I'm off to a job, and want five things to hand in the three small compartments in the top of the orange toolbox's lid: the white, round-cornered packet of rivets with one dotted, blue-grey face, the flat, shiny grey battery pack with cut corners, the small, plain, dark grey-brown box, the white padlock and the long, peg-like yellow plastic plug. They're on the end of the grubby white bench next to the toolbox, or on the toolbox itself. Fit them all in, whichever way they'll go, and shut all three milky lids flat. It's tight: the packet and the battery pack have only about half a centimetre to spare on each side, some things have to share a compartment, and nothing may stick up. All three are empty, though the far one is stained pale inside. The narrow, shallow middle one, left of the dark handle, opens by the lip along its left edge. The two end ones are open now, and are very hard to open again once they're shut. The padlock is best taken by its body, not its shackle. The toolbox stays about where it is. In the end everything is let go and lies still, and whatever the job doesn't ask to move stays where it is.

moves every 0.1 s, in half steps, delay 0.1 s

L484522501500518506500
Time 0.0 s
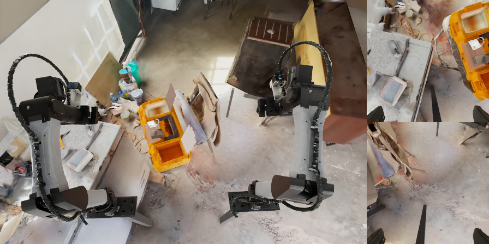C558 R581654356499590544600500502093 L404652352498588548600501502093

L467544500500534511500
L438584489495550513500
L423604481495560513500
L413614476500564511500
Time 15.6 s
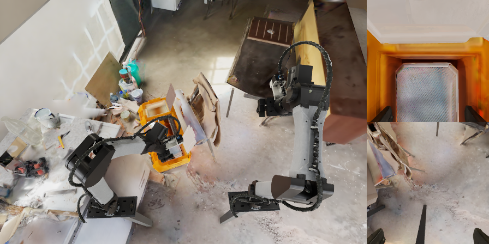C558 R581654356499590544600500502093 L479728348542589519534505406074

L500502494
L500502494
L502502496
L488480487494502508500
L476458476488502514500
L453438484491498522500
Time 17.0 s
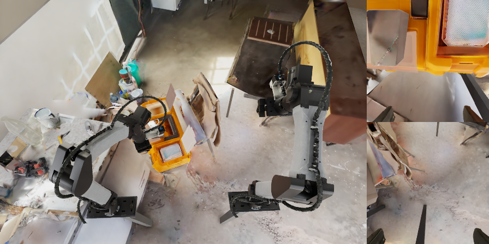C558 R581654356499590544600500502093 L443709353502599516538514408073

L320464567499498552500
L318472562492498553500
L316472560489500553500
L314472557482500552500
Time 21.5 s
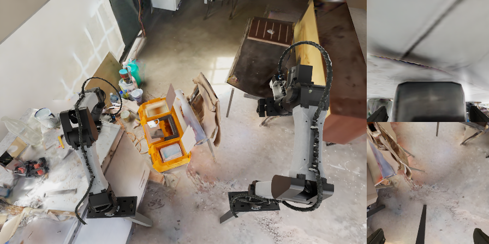C558 R581654356499590544600500502093 L367722379447582479539501408087

hold
L500498500500500500460
L500498500500500500460
L500498500500500500460
L500498500500500500460
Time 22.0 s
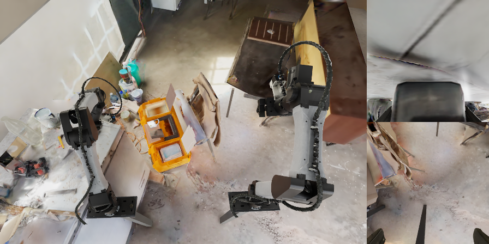C558 R581654356499590544600500502093 L367722379447582478539501408069

L500498500500500500460
L502474496500498500490
L505450490499496499490
L520440506518482499490
L533432524538470500490
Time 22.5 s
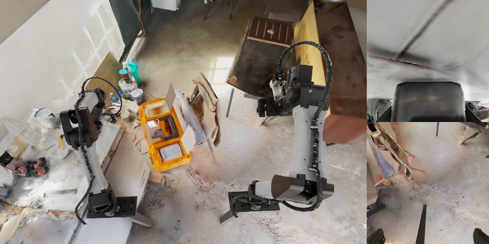C558 R581654356499590544600500502093 L368721378448582476540499408069

L570428550568450500490
L606420568589436497490
L642420581600430490490
L658428583601426483490
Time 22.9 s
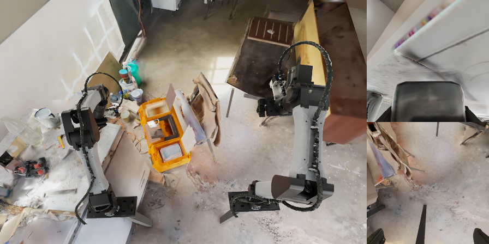C558 R581654356499590544600500502093 L381716384453588490560523424069

L659444582596424474490
L655454580591420466490
L655456583587420458490
L656450587584422453490
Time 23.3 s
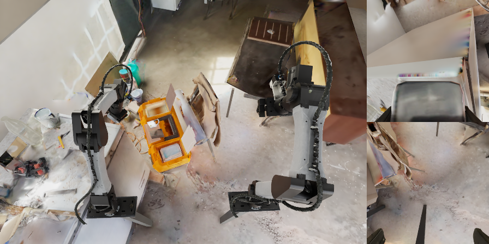C558 R581654356499590544600500502093 L407716393464593509583536458069

L659446593582422444490
L663444598578424437490
L666446601572426428490
L670448605569428421490
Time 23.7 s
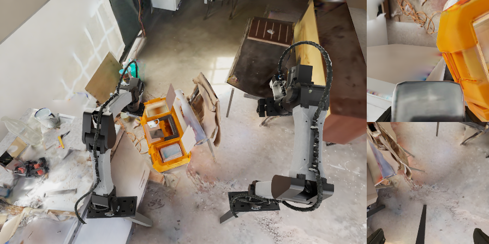C558 R581654356499590544600500502093 L432716401479594526597522497069

L660454603559434419490
L651464603552440420490
L610480581538456438490
L575486561527470456490
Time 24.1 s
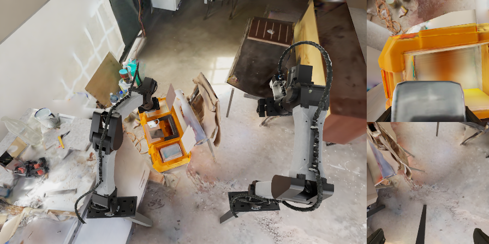C558 R581654356499590544600500502093 L451718407497593538597494523069

L545474551522484471490
L525464548522490480490
L519460545522494485490
L518458543522496488490
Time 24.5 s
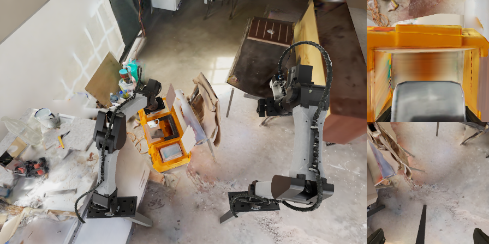C558 R581654356499590544600500502093 L456720409503592539594484531069

L517458542522496488490
L517460542520498490490
L515460537520498490490
L513464532517500492490
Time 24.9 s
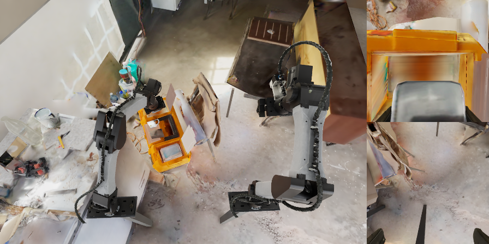C558 R581654356499590544600500502093 L457719411504590543593481532069

L510468526513500493490
L505472517510500496490
L502478511506500497490
L500484506
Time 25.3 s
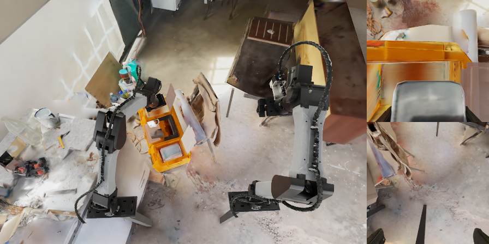C558 R581654356499590544600500502093 L459717414506588547592477531069

L499488501
L499490499
L497494497
L497494497
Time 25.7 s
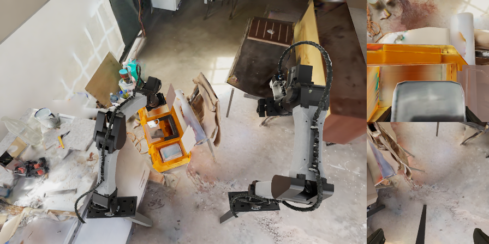C558 R581654356499590544600500502093 L459716414507588547592476531069

L497494497
L497494497
L500494497
L500494497
L501494499
L500494500
L501494501
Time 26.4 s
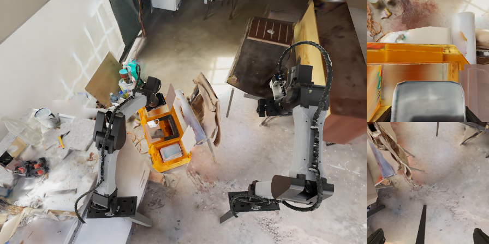C558 R581654356499590544600500502093 L458716414506588547592477531069

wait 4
L500508503
L497514506503500500490
L498524507
L500532508
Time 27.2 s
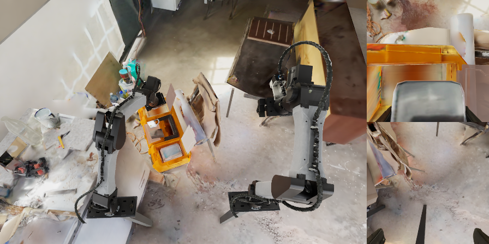C558 R581654356499590544600500502093 L459715415507587548592476531069

L504548507
L504564504
L506580500
L506596497493500504490
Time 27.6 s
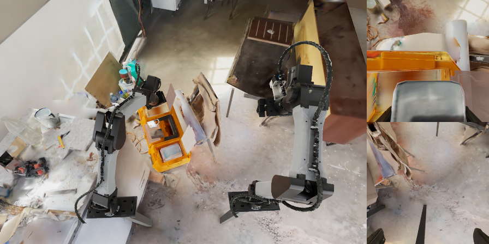C558 R581654356499590544600500502093 L459714417508585552592473529069

L506610492490500504490
L505616487487500507490
L502602485487500507490
L502584487488500505490
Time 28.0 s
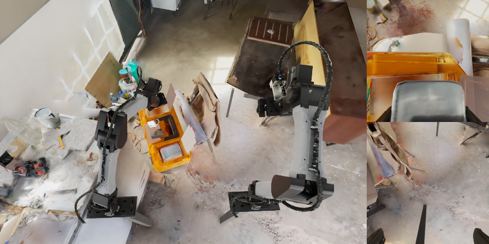C558 R581654356499590544600500502093 L460721418508586551592474530069

L500568489493498504490
L500564489493498504490
L500564489493500504490
L499566484491500505490
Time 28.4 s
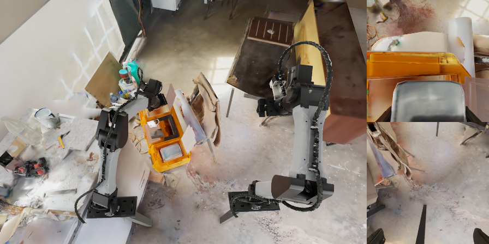C558 R581654356499590544600500502093 L460721418508585552591473530069

L498562483491500505490
L497560481488500505490
L497560481488502505490
L497560481486502505490
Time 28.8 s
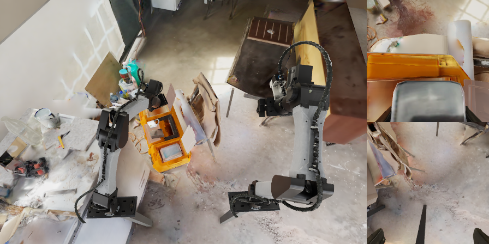C558 R581654356499590544600500502093 L460721419507584553591473531069

L495560480486502505490
L497558481487504504490
L497558481488504505490
L498558480488504505490
L495558480487502504490
L497558481487502504490
L497558481487504504490
L495558480486504505490
L500500500500500500490
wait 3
L495498491
L491492484
L485496475496502501490
L482500465491502502490
L483498467489502502490
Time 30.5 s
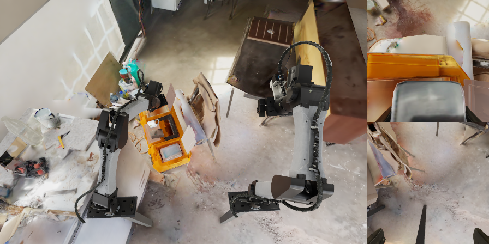C558 R581654356499590544600500502093 L460722419508583555591471531069

L487498465489502502490
L489498467487504504490
L489498467487504504490
L489496467487502504490
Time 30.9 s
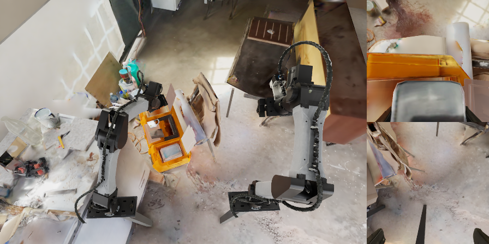C558 R581654356499590544600500502093 L460722419508583556591471531069

L489498467487502504490
L490498468487502504490
L491496476490502504490
L499474501
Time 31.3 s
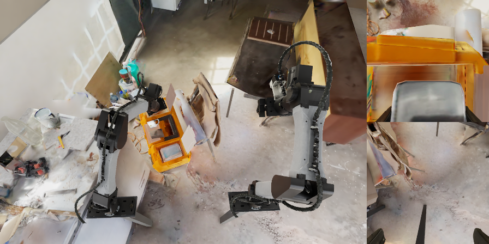C558 R581654356499590544600500502093 L458726412506588547592477532069

L504462516510500496490
L506462516510500496490
L506466516509500495490
L505474517507500496490
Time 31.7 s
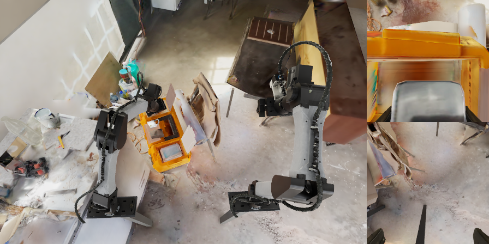C558 R581654356499590544600500502093 L458725412506588547592477532069

L505482517509498498490
L504486516509498498490
L502490514507498499490
L502490514506498497490
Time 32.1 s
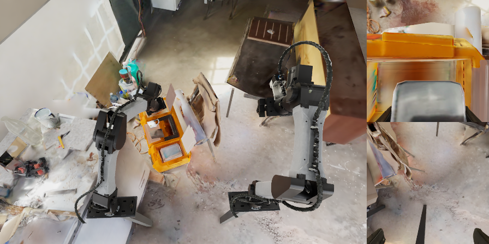C558 R581654356499590544600500502093 L458723413507587548592475531069

L502492511
L501494510
L500498506
hold
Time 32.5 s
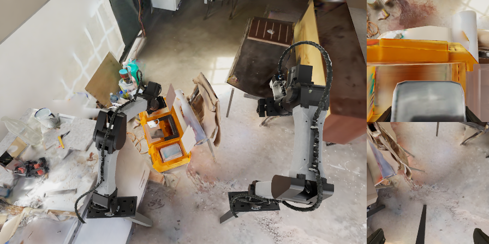C558 R581654356499590544600500502093 L459722414508586550592474531069

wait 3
L499514501499500501490
L501526501497500503490
L504536504494500503490
L507546507493502504490
L510560505491502505490
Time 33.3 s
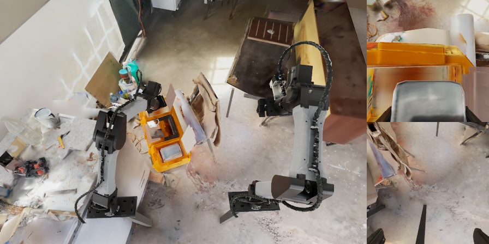C558 R581654356499590544600500502093 L459720415508585552591473531069

L509578495487502507490
L505580487484502506490
L501568486487502507490
L499562484487502507490
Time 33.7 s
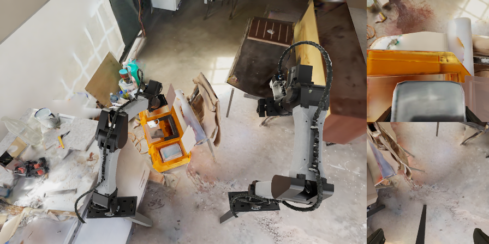C558 R581654356499590544600500502093 L460721418508585553591472531069

L501564480487502507490
L499564482487502507490
L499564482487502507490
L498562480486502505490
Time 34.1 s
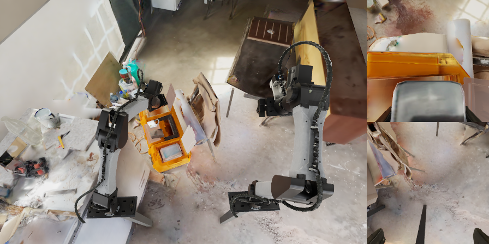C558 R581654356499590544600500502093 L460721419508584553591472531069

L497562479484502506490
L497560479484502506490
L497560479486502505490
L497560479486502505490
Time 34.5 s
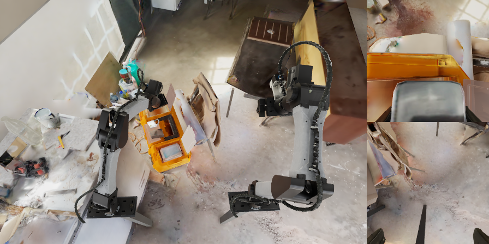C558 R581654356499590544600500502093 L460721419508584553591472531069

L497560479486502505490
L497560479486502505490
L500500500500500500490
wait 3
L496500490496500501490
L491498481494502503490
L486500472493500504490
L483506464490500504490
L483514464488500505490
L482522462486500505490
L485532463484502506490
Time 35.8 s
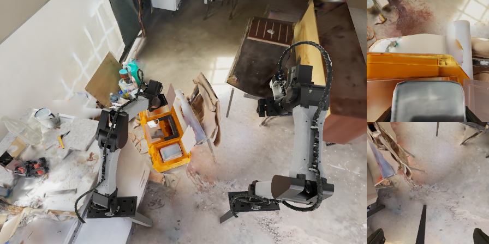C558 R581654356499590544600500502093 L460722419508584554591471531069

L485540463483502508490
L485548463480502508490
L485554463480502508490
L485554463480502508490
L485554463480502508490
L485554463480502508490
L485554463480502508490
L483552464480502508490
L484552465480502508490
L484550465481502506490
L486548467483502508490
L486548467483502508490
L486548467483502508490
L486548467483502508490
L486548467483502508490
L486548467483502508490
L486548467483502508490
L486548467483502508490
L486548467483502508490
L486548467483502508490
L500500500500500500490
hold
L500502497
L499504496
L500484500501500499490
L500464503506500497490
L497464494503500500490
L492464486499500501490
L487476477493500504490
L483492467487500507490
L483490470488500505490
L486488470490500504490
L487488471490500504490
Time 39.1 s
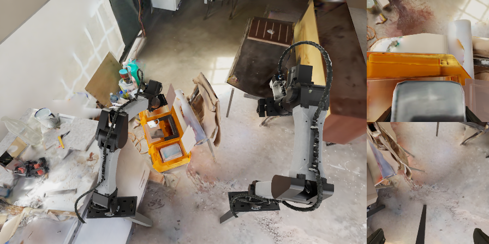C558 R581654356499590544600500502093 L460722418508584553591472531069

L488488473490500504490
L494476484
L506444519513498493490
L513438520514500492490
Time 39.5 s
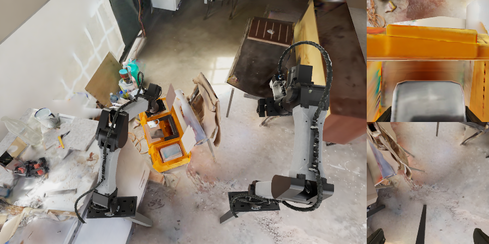C558 R581654356499590544600500502093 L456728412503590543592481534069

L513440520514500492490
L513440520514500492490
L512444522514500492490
L510454520513500493490
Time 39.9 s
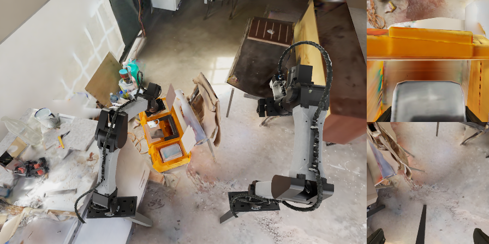C558 R581654356499590544600500502093 L456725412505590544592479533069

L508470520512498495490
L506488516507498499490
L502500511
L501502510
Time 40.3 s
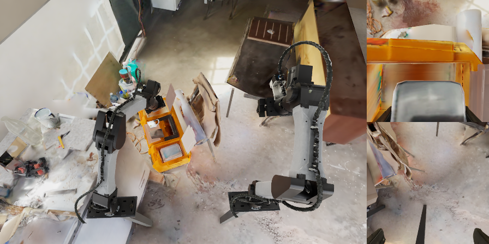C558 R581654356499590544600500502093 L457720413506588547591476533069

L500504508
L500506506
L498508504
L497510503
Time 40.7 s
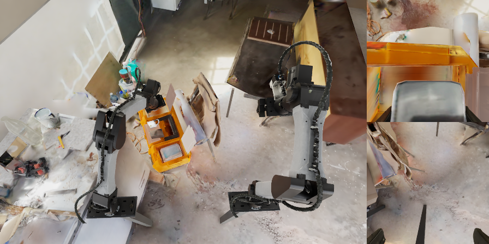C558 R581654356499590544600500502093 L457720414506587548591475533069

L497512500
L496512498
L496512498
L497512497
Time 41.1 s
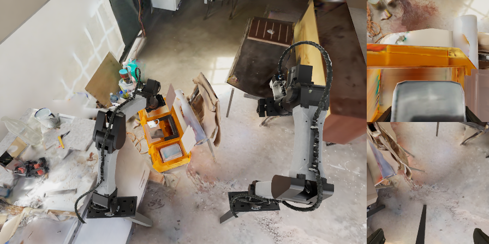C558 R581654356499590544600500502093 L457719415506587549591475533069

L499512499
L499520496
L497530494494500503490
L499526493
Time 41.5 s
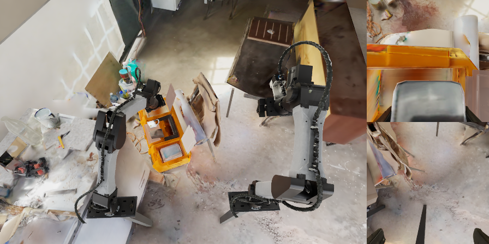C558 R581654356499590544600500502093 L457720415506587549591476533069

L498528491493500501490
L498526491493502501490
L498524491493500501490
L499526490493502501490
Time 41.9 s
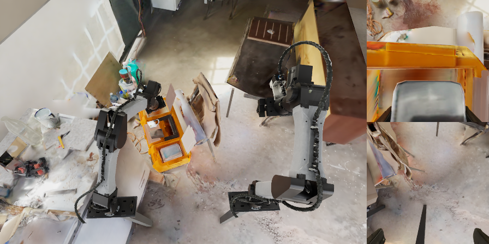C558 R581654356499590544600500502093 L457723415505588548591477533069

L499526490493502501490
L499526490493502501490
L500520492
L500516492
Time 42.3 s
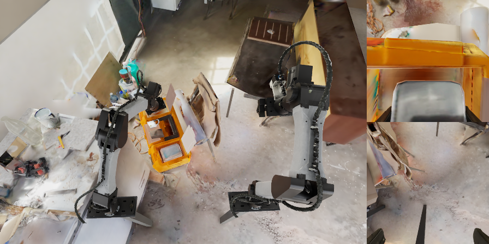C558 R581654356499590544600500502093 L457726414504589546592478534069

L502510493
L502508493
L502506493
L500508494
L500506494
L502506493
L502506493
L502506493
L500506494
L500506494
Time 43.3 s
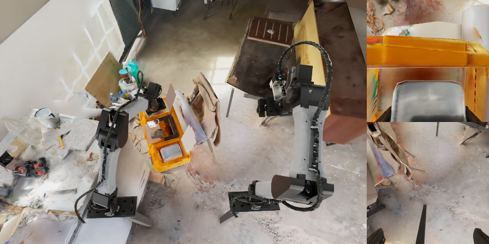C558 R581654356499590544600500502093 L457727414504589545592478534069

L500506494
L499504496
L499504496
L499504496
L499502496
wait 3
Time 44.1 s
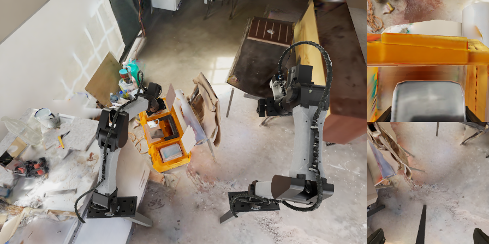C558 R581654356499590544600500502093 L457727413505589544592479533069

L504506502
L508508503503500500490
L511512506
L514510509504502499490
L516506515509502498490
L516502518509502498490
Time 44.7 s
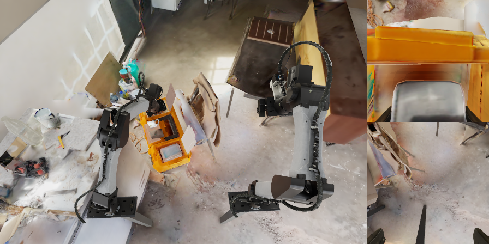C558 R581654356499590544600500502093 L458730413505590543592479533069

L513498518509500498490
L509496513507500499490
L508496512506500497490
L507496510
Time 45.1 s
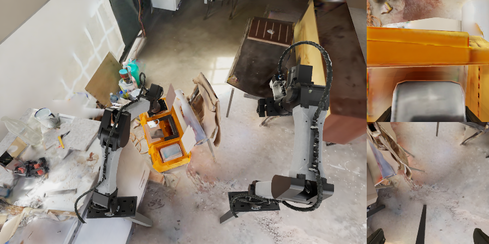C558 R581654356499590544600500502093 L459730414505589545592478532069

L507496510
L508496509
L507496507
L505496506
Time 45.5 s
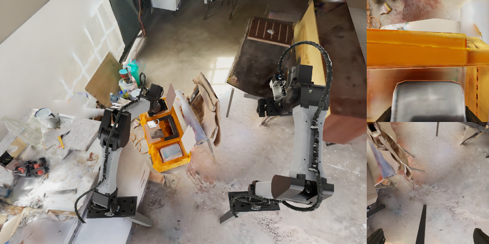C558 R581654356499590544600500502093 L459730414506589546592478532069

L503496506
hold
hold
hold
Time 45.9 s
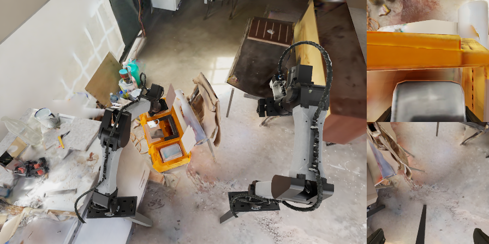C558 R581654356499590544600500502093 L460730415506588546592477531069

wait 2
L499496501500500500514
L500496500500500500506
L501496501500500500505
L497502494
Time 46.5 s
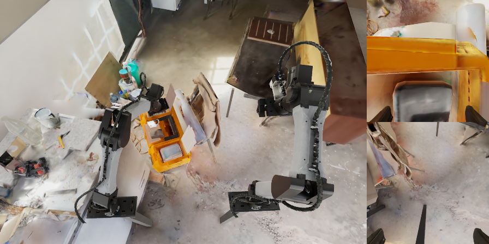C558 R581654356499590544600500502093 L460729416507587549592476531075

L496508490
L496508490
L498508489
L499478493500500500500
L500448500506500497500
L503422500509504498500
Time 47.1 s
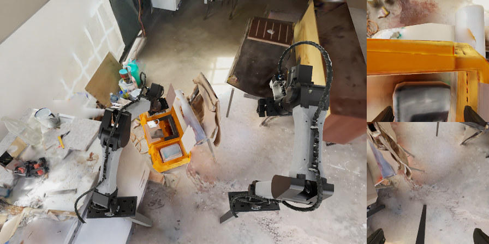C558 R581654356499590544600500502093 L460729416506588548592476531075

L504398502511510498500
L508398482507536507500
L509410462499560517500
L507432431492588527500
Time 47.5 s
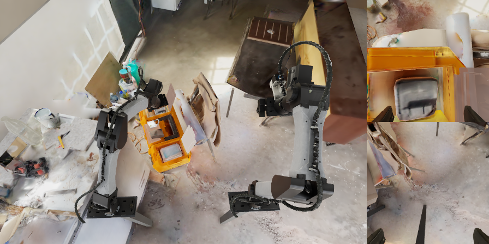C558 R581654356499590544600500502093 L461718415510586550594476523075

L507446407489604532500
L505456390490614531500
L500466378490620528500
L497480370492622524500
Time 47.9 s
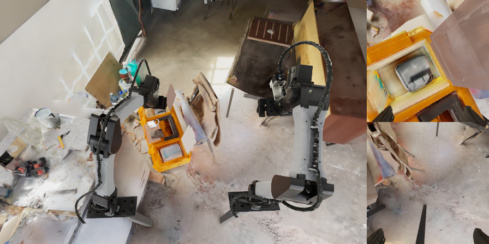C558 R581654356499590544600500502093 L463707403521590539595491472075

L497488370495624521500
L497496367499624514500
L500496370502624509500
L499500381506618500500
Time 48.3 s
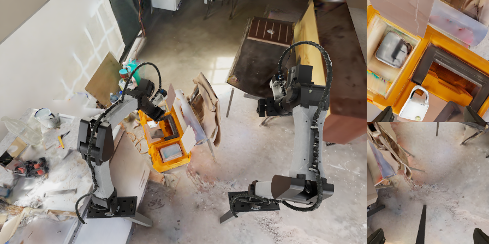C558 R581654356499590544600500502093 L462705385530593523565498424075

L500504394507610496500
L499514416505584493500
L498522436502562493500
L500516456502538493500
